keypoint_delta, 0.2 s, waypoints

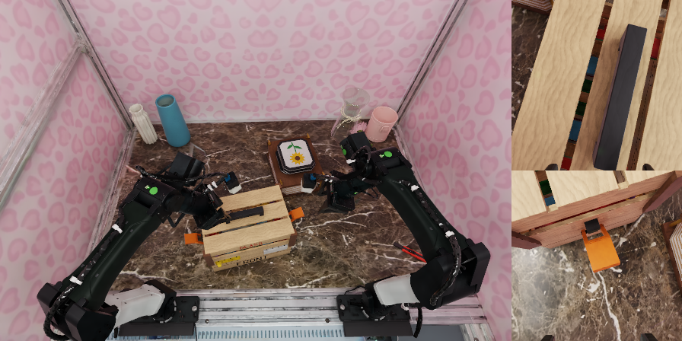R 174 727 377, -47 88 5, 7 -2 100, 50. L -103 705 341, 52 83 20, 45 -6 -89, 50. Camera 940, -2 83 55, 100 2 0

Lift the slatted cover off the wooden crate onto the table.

R503505501503498485493502486 L516497506496500491517494491
